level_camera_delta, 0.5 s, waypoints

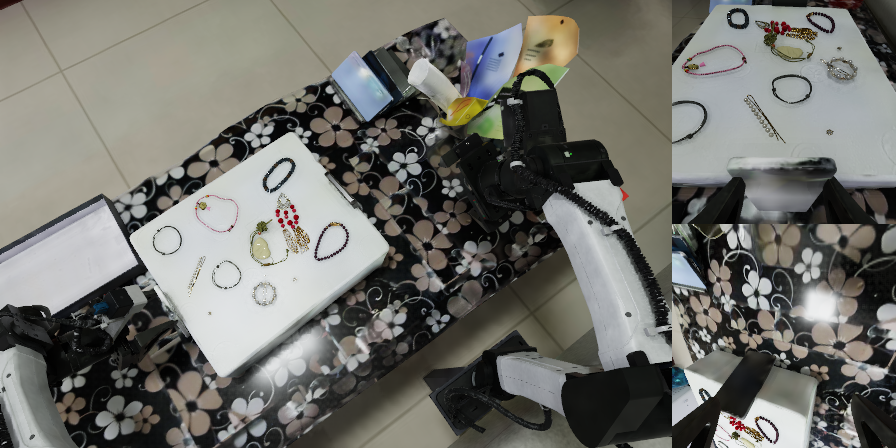R 213 652 301, -26 91 32, 56 41 -72, 94. L -280 710 106, 69 50 53, 62 -1 -79, 56. Camera 837, 1 94 34, 100 -1 0

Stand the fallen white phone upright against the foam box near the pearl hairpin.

R500500500500500500499 L500501500501501501538
